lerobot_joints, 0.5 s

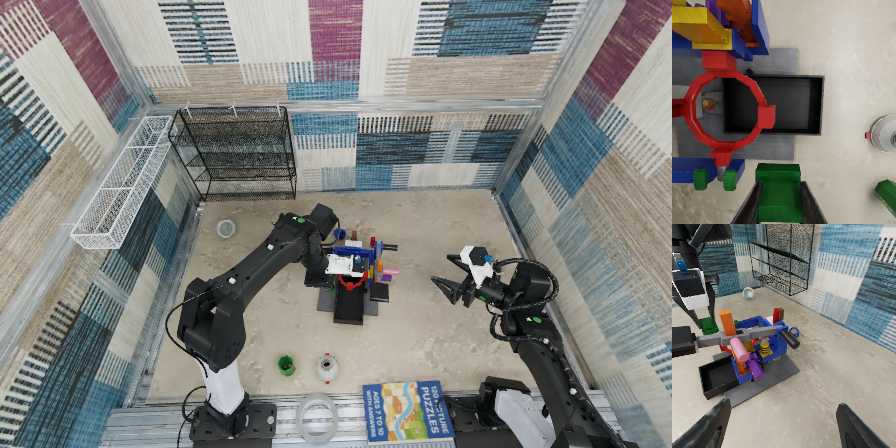R joints -11 50 27 2 -57 -19, 280 -214 223, 66 73 -21, 74 -67 -1, 73. L joints -33 104 92 -69 17 63, 292 63 151, -4 -31 -95, -99 13 0, 24. Camera -112 48 915, 62 0 -79, -3 -100 -2
{"right_j1.pos": -11.0, "right_j2.pos": 50.0, "right_j3.pos": 27.0, "right_j4.pos": 1.9, "right_j5.pos": -57.2, "right_j6.pos": -18.7, "right_grip.pos": 80, "left_j1.pos": -32.6, "left_j2.pos": 104.1, "left_j3.pos": 91.7, "left_j4.pos": -68.5, "left_j5.pos": 16.6, "left_j6.pos": 63.4, "left_grip.pos": 26}

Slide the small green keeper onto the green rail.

{"right_j1.pos": -11.0, "right_j2.pos": 50.0, "right_j3.pos": 27.0, "right_j4.pos": 1.9, "right_j5.pos": -57.2, "right_j6.pos": -18.7, "right_grip.pos": 80, "left_j1.pos": -31.8, "left_j2.pos": 105.5, "left_j3.pos": 93.7, "left_j4.pos": -69.0, "left_j5.pos": 16.8, "left_j6.pos": 64.2, "left_grip.pos": 0}
